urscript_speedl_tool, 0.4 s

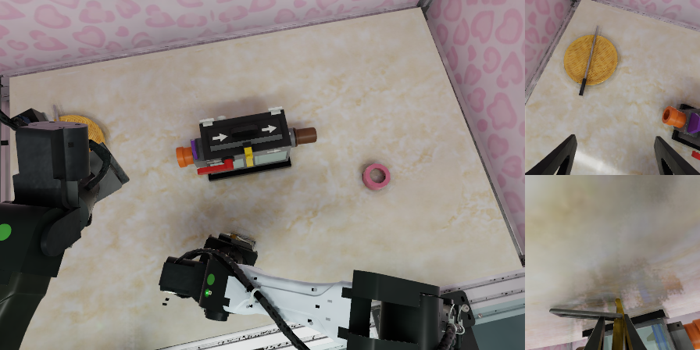R -64 741 66, 0 86 51, -93 -18 31, 17. L -285 529 159, -32 80 51, 84 -1 54, 70. Camera 767, 0 96 28, 100 0 0

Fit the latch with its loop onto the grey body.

speedl(in_tool([-0.001, -0.001, -0.073, 0.04, 0.00, 0.02]), a=5) # right
rq_move(212) # right
speedl(in_tool([0.000, 0.000, 0.000, 0.00, 0.00, 0.00]), a=5) # left
rq_move(66) # left
